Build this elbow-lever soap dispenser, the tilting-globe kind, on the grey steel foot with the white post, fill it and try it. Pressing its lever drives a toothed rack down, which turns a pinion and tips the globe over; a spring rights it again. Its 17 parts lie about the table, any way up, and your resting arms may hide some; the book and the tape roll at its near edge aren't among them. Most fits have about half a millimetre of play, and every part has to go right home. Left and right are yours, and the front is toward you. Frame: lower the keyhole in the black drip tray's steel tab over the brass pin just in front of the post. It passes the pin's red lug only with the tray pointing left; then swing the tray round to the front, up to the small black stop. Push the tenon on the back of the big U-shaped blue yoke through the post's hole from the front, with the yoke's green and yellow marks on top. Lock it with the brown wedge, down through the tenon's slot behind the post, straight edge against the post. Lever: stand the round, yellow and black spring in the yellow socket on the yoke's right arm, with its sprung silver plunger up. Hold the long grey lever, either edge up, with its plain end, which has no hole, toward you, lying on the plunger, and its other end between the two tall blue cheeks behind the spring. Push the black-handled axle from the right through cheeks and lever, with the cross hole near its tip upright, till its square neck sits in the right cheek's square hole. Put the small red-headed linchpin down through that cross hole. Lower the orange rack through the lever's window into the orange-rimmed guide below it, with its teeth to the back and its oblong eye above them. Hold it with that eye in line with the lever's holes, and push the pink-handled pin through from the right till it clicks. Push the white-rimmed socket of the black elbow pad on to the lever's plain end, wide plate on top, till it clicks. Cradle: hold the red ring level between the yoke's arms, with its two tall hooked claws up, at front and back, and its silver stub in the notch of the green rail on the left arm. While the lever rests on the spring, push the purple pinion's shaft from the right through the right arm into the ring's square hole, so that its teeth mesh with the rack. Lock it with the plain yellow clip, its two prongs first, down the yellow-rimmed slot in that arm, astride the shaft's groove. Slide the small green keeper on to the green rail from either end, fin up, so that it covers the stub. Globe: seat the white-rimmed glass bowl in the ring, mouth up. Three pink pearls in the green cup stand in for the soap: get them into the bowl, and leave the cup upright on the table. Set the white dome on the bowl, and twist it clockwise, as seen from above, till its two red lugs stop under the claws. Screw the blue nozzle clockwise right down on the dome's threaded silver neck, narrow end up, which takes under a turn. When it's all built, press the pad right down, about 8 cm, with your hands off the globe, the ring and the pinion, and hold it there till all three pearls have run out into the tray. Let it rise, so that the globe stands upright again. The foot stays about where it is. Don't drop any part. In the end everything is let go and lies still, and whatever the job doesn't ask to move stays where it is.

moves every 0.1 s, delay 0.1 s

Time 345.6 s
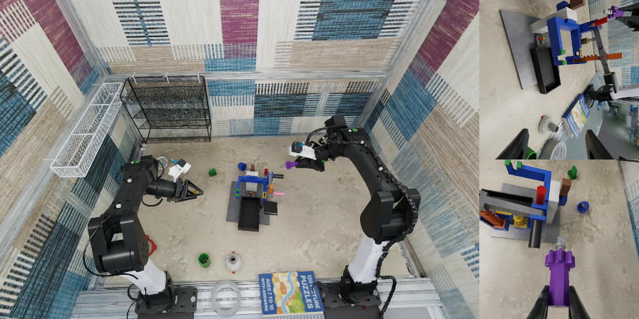C552 R551678383435574519508482598018 L461683351583554509555420477054

R510469469501490521490
R513469469503493523490
R513470469503494526490
R514482466501497529490
R517494467498500531490
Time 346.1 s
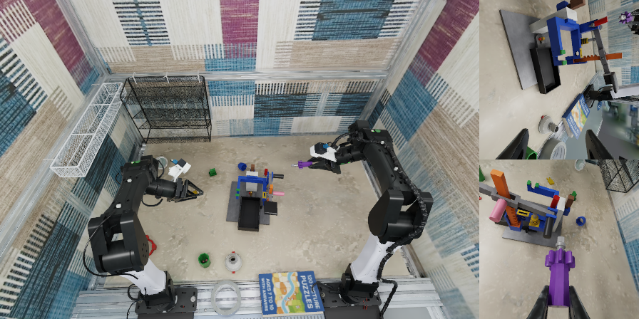C552 R562672378420557518505477597018 L461683351583554509555420477054

R504510466494500525490
R492517469492500519490
R485523472489499515490
R487512480492500511490
R488512480492500510490
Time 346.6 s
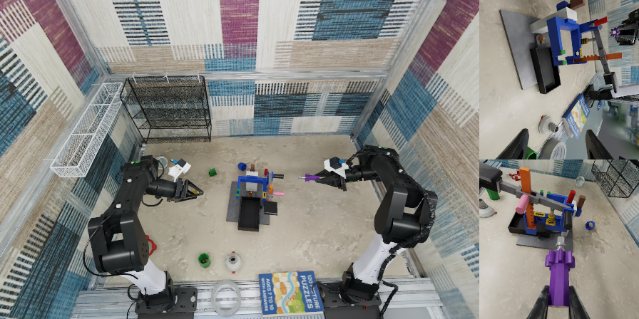C552 R567683369411542515510486599018 L461683351583554509555420477054

R488518477490501510490
R488518477489501509490
R488515478490501508490
R489512480491501508490
R490506482491501508490
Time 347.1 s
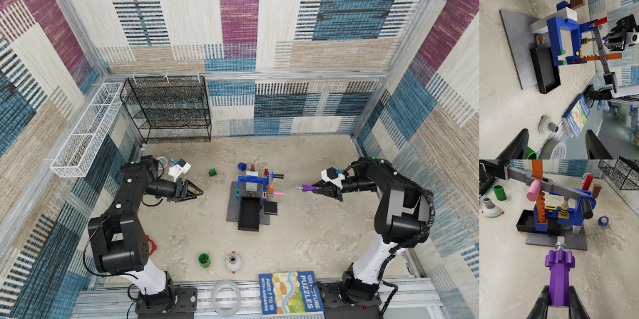C552 R565693363409540512510494599018 L461683351583554509555420477054

R491499487492501507490
R492493491494502507490 L492496488503497502500
R492493491494502507490 L484492476506494504500
R492493490493502507490 L481488470507494505500
R492492490493502507490 L480486465511494507489
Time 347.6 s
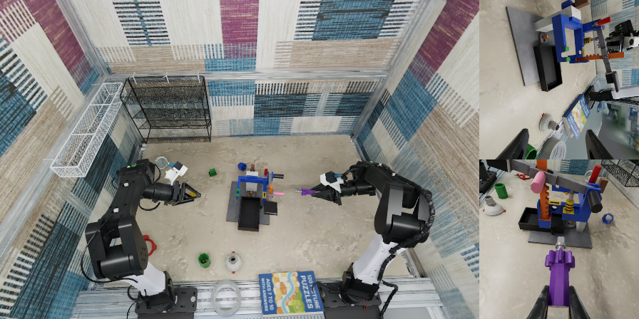C552 R564695361409539512510494599018 L457682347582556516558421479054

R493492491493501506490 L481490463512494509489
R494492493495501505490 L482498462509494509493
R496493495496500503490 L478503464510492511500
R498496496 L474507467511491513500
R499497498 L471513469511490515500
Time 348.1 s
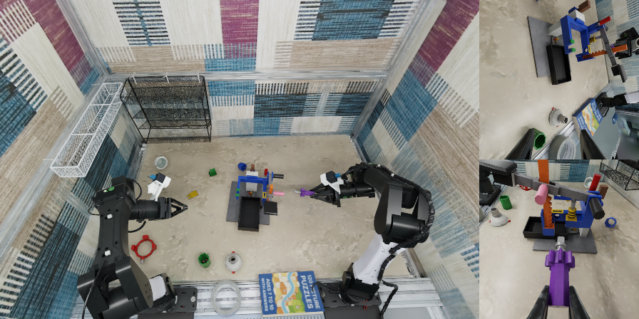C552 R563694360407535511511501599018 L448679336573560533568430477043

L472515472511490517500
L472518475510491519500
L472520476509491520500
L471521478508491521500
L471522480507491521500
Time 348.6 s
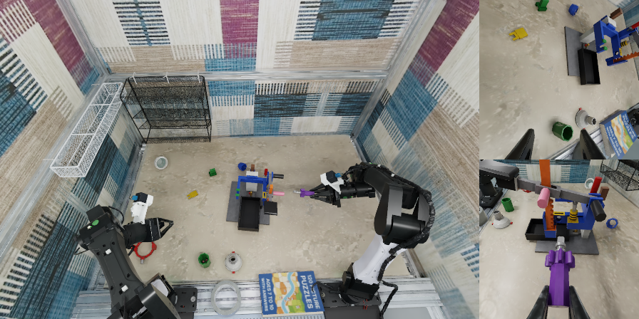C552 R562693359407534510511502599018 L436685325551567553584447485043

L469524481505491522500
L468526482503491522500
L465527483502491523500
L463527485501492523500
L470520489500495519500
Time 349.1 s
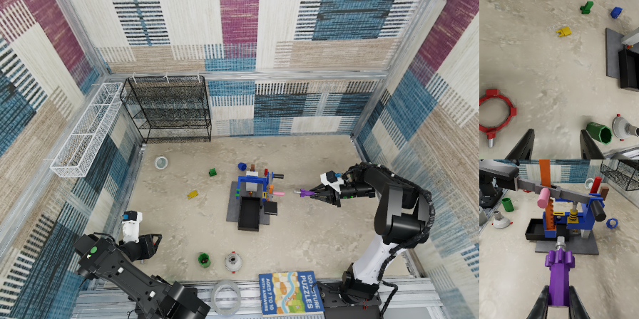C552 R562693359407534510511502599018 L424695318524573564595468501043

L468519491499496518500
L466519492498496516500
L465520492498495515500
L471516494498497513500
L474513495498499512500
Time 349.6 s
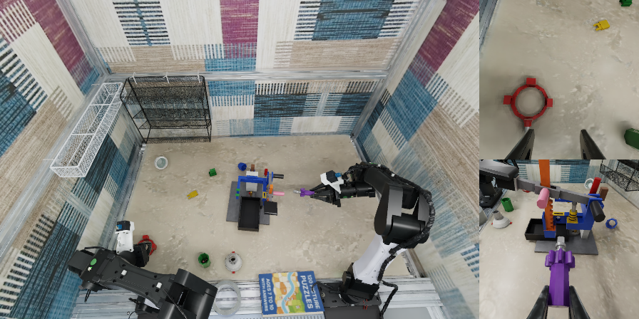C552 R562693359407534510511501599018 L412703314505577564598484512043

L477511496499499511500
L479511497499499509500
L482509497499500508500
L484507498499500507500
L486506498499500507500
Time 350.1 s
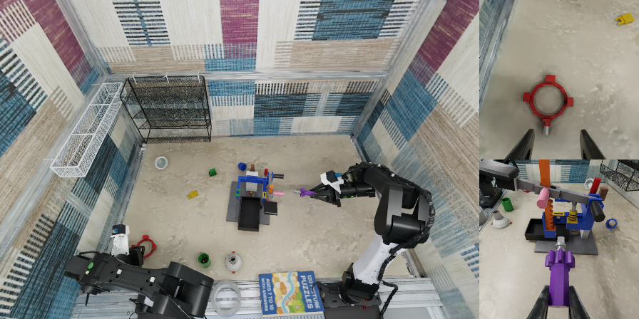C552 R562693359407534510511501599018 L405707312498578563598491515043

L488506498499500506500
L488506498498500506500
L488506498498499506500
L490505498499500505500
L493504499499500504500
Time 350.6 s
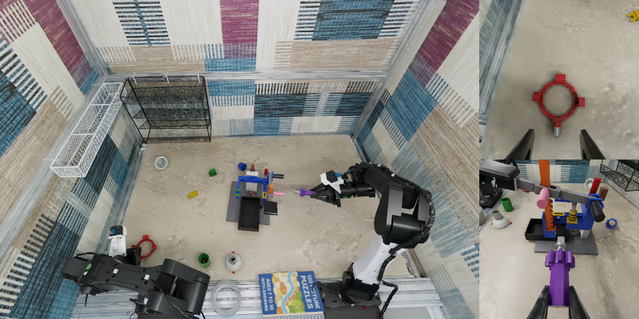C552 R562693359407534510511501599018 L402709312495578562599494516043

L495502499499500503500
L496501499499501504500
L497501499500501503500
L497501500500501503500
L498501500
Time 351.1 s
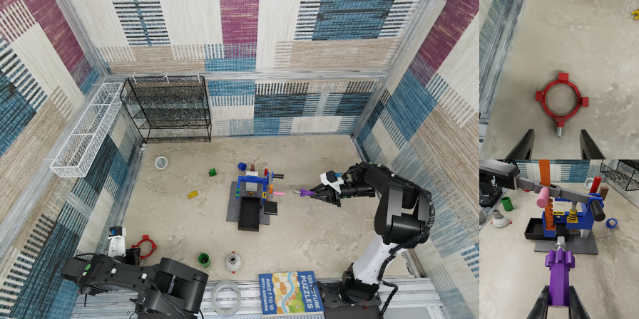C552 R562693359407535510511501599018 L401710312494579562599494516043

hold
hold
hold
hold
hold
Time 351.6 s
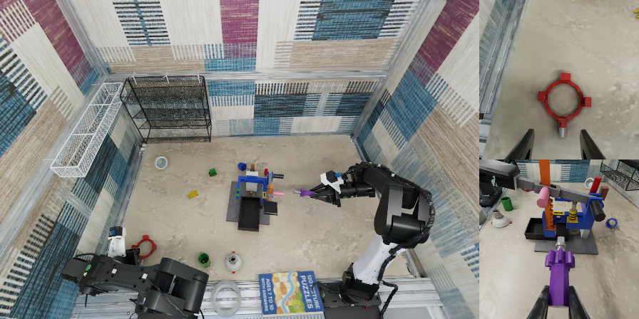C552 R562693359407535510511501599018 L401710312493578562599496516043

hold
L493507499499498502500
L488512498499497503500
L484515498498497503500
L482513498499496503500
L485508499499497503500
L489507501500497502500
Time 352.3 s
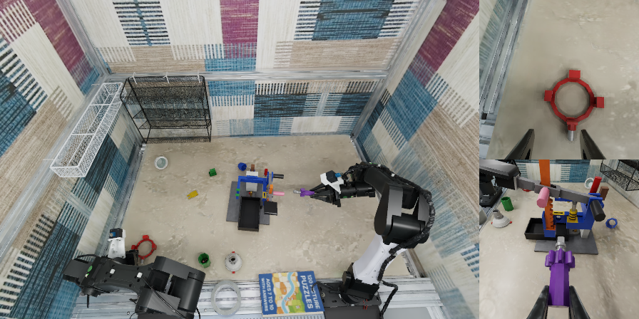C552 R562693359407535510511501599018 L398715311491579560599499517043

L492505504500498502500
L494507505
L496508506
L496507506
L495507506
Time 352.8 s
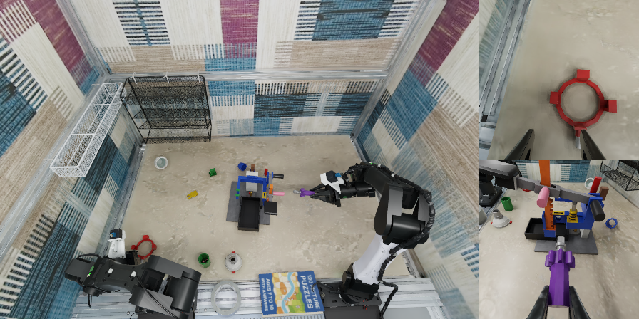C552 R562693359407535510511501599018 L396718312489579560598501518043

L495505505
L496503504
L497500503
L498500502
hold
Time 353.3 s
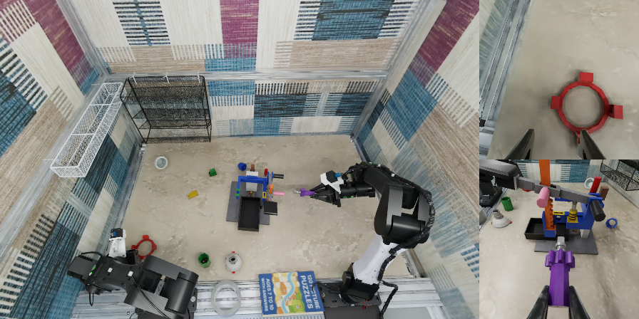C552 R562693359407535510511501599018 L395719313488579560598501518043

hold
hold
hold
hold
hold
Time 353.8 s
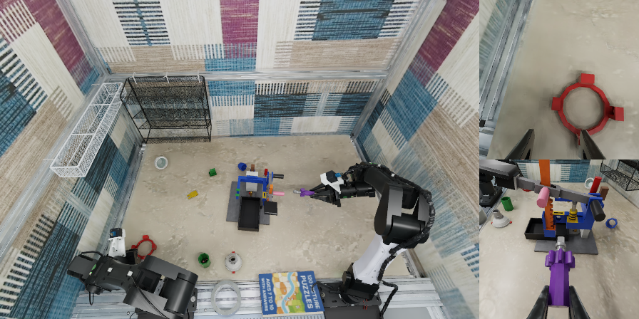C552 R562693359407535510511501599018 L395719313488579560598501519043

hold
L498507506500499500500
L496512510
L495515513500498500500
L492509509500497501500
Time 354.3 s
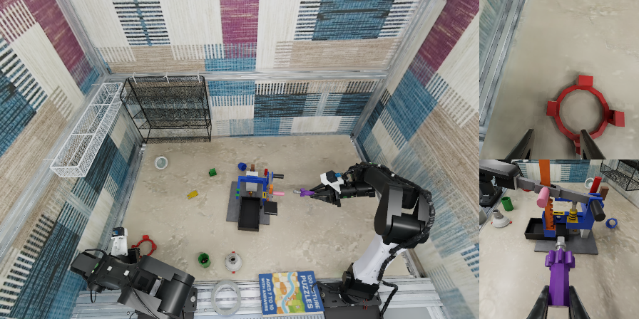C552 R562693359407535510511501599018 L396722315490580559598499519043

L490501506501496503500
L490497502501497503500
L493501504
L495505505
L496507506
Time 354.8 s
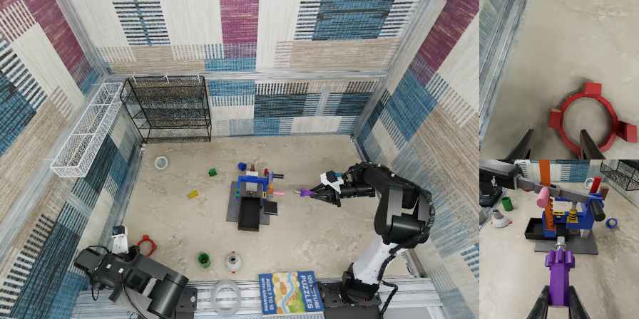C552 R562693359407535510511501599018 L394725318488580559598499521043

L496504504
L494503505
L494503505
L495505506
L495505506
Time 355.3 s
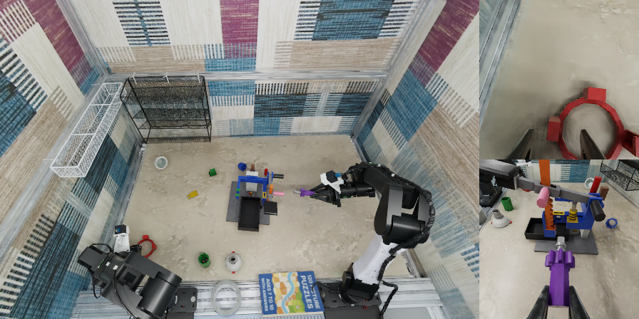C552 R562693359407535510511501599018 L394728319489580559598499521043

L495502504
L495500503
L495498501
L496498501
L497499501
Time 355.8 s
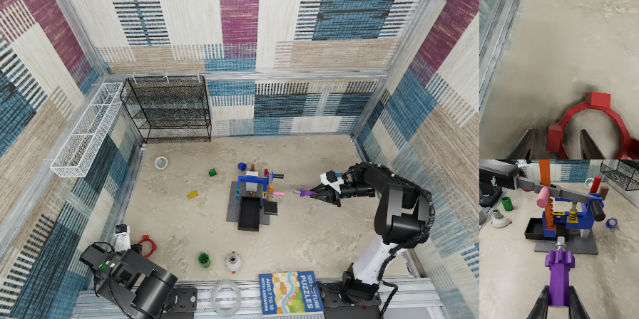C552 R562693359407535510511501599018 L394728320488580559598499521043

L497499500
L498499500
hold
hold
L499500500500500500460
